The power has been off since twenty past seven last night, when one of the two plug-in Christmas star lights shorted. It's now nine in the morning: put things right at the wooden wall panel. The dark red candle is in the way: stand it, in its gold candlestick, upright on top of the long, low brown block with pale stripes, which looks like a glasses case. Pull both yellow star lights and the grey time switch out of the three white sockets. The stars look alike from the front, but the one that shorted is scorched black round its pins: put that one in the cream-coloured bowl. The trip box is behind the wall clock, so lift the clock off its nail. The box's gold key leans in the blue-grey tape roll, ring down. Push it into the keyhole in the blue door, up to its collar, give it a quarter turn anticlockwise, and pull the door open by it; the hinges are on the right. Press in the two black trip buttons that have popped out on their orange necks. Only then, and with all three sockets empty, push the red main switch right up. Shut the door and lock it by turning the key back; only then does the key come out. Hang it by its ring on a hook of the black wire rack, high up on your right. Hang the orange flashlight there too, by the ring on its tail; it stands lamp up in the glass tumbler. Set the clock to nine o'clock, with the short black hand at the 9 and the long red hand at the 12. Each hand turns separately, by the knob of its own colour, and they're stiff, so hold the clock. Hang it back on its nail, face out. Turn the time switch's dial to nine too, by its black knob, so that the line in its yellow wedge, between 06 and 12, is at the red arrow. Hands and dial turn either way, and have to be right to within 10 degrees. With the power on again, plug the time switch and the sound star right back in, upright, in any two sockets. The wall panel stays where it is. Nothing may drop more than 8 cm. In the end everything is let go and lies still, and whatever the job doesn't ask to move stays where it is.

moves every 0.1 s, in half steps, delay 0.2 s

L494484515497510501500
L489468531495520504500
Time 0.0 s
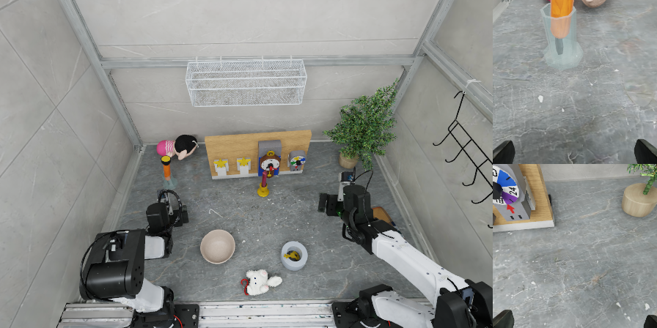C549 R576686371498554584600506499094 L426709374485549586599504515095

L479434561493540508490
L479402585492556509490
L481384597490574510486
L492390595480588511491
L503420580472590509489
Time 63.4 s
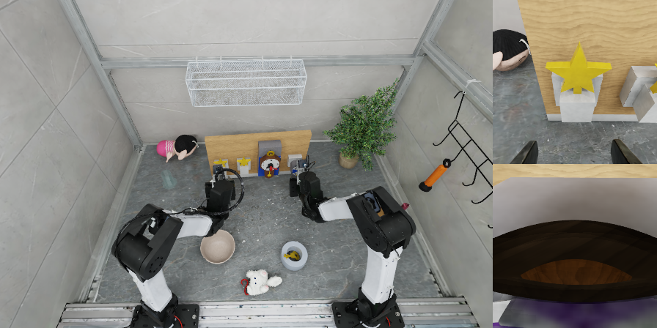C549 R550704405492543590599498510042 L475690394491531595600500509059

R497456505514502508490
R497468505510502506490
R498484503507500504490
R499494502
hold
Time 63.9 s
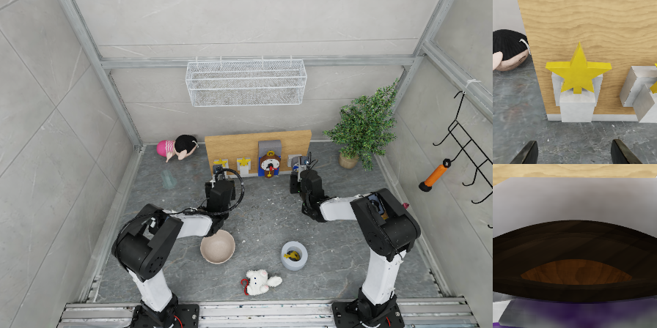C549 R550698406492538592600501508042 L475690394491531595600500509059

hold
hold
hold
hold
hold
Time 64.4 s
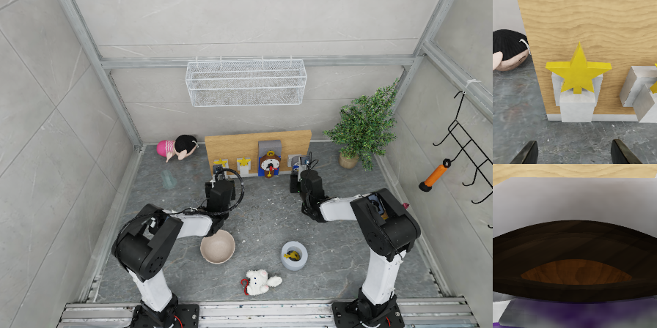C549 R550698406492537593600501508042 L475690394491531595600500509059

R502504480
R503504463
R523512456
R540514463
R563522483
R579532499504500500490
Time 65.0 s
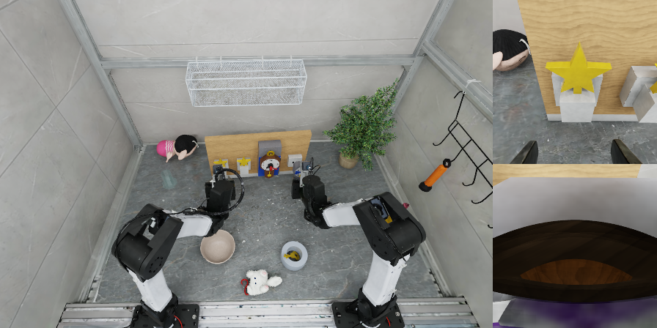C549 R552701399491538592600501509042 L475690394491531595600500509059

R579532536507498500490
R563536564508494498490
R540546576504490498490
R524542583504488498490
R506532566505490499490
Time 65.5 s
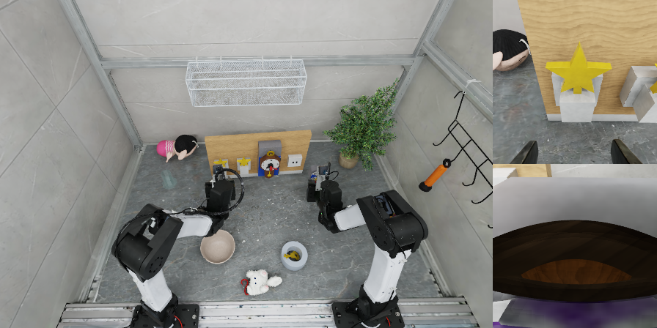C549 R570709404495538592600501504042 L475690394491531595600500509059

R495532548505490499490
R491538527502492497490
R495542520501494498490
R497536517
R500532516
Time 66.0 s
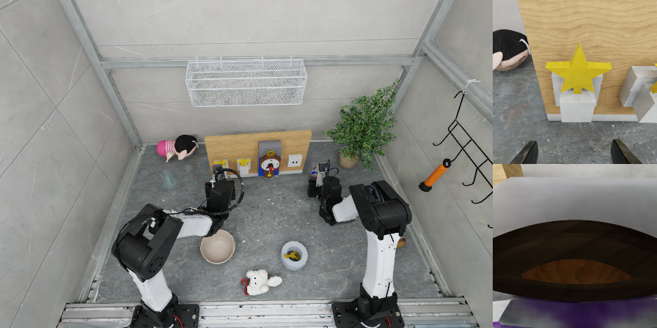C549 R570715412492536593600501508042 L475690394491531595600500509059

R501520514
R502514513
R501510510
R501512510
R501514510
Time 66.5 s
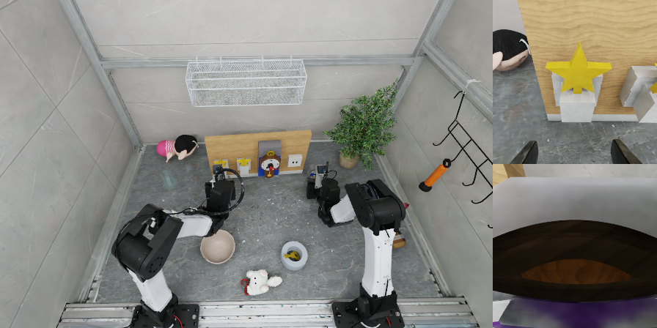C549 R570717412491535593600502508042 L475690394491531595600500509059

R502516508
R503516506
R502512504
R501504503
hold
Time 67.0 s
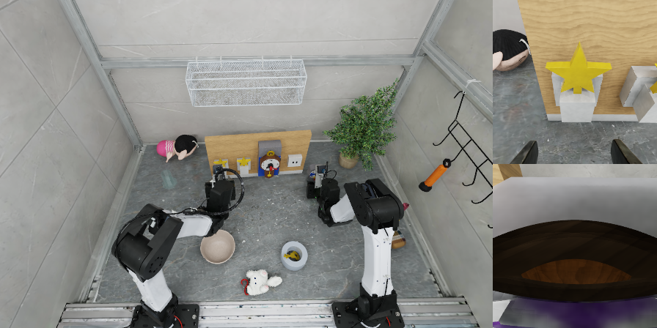C549 R571718414491535593600501509042 L475690394491531595600500509059

hold
hold
hold
R501502498498500499525
R501502498498500499525
R501504498498500499517
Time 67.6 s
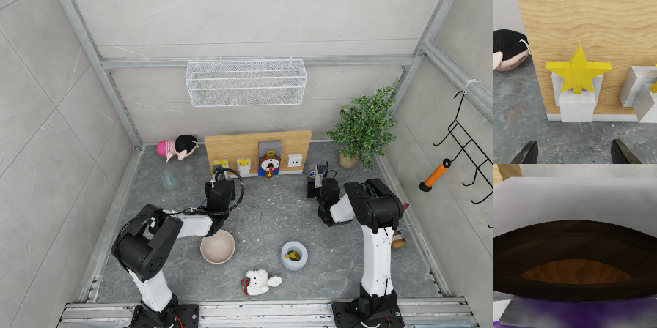C549 R570718414491534593600501509049 L475690394491531595600500509059

R500508496
R500508496
R500508496
R501502478 L497506517
R504496461 L495512536502500501500
R505486438 L499516555
R504472429 L499510566504502500500
R502466432 L503500564507504500500
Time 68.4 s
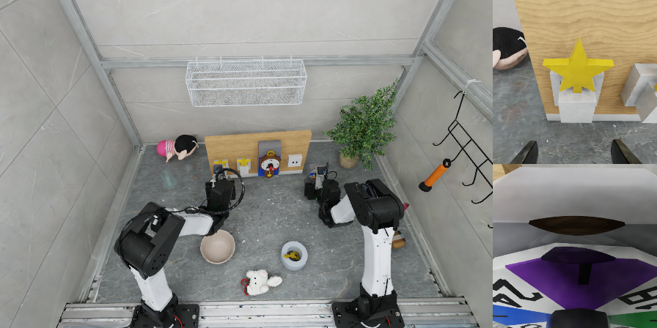C549 R571719408491537593600501509066 L474694398490532594600501510059

R501460443 L506494561507504500500
R501466466 L507492541505504499500
R498474483 L507492525504504500500
R494480494 L506492510
R494486494 L505494507
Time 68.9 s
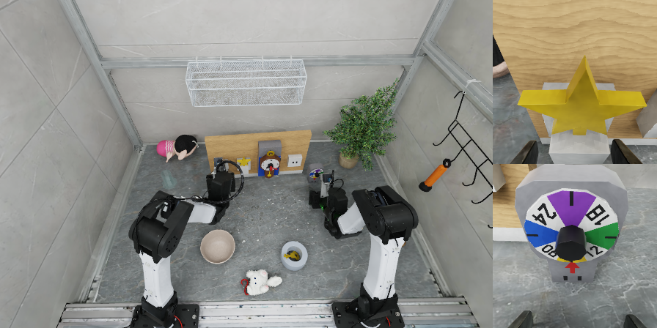C549 R573715400491537593600501509066 L474694406491530595600501509059

R494486494 L504494509
R496488495 L504494509
R498490496 L502496508
R501494498 L501496505
hold
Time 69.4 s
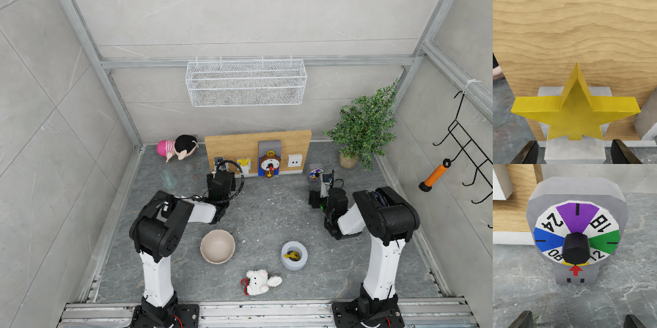C549 R572713399491535593600501510066 L475694407492530595600501508059

hold
L500500500500500500491
L498500499500500500491
L498500499500500500482
L498500499500500500482
